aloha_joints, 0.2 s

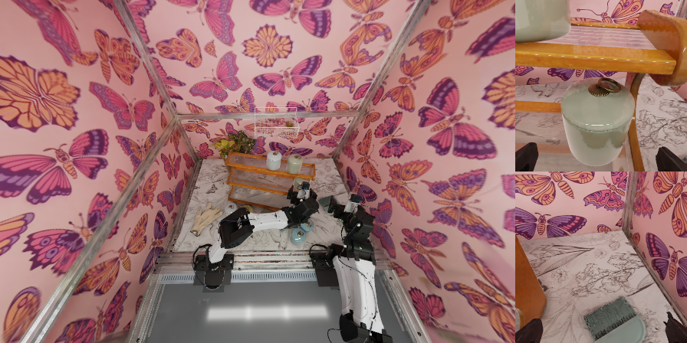R joints -14 16 25 -24 -1 0, 225 -354 226, 94 -20 -26, -21 -98 0, 94. L joints -72 117 86 12 -56 -17, 304 -164 226, 95 -24 -19, -24 -97 2, 93. Camera -114 70 893, 63 0 -77, -1 -100 -1
[-1.249, 2.044, 1.506, 0.210, -0.972, -0.294, 0.99, -0.241, 0.273, 0.432, -0.421, -0.024, -0.006, 1.00]

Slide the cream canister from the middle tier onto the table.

[-1.250, 2.067, 1.497, 0.174, -0.970, -0.307, 1.00, -0.241, 0.273, 0.432, -0.421, -0.024, -0.006, 1.00]
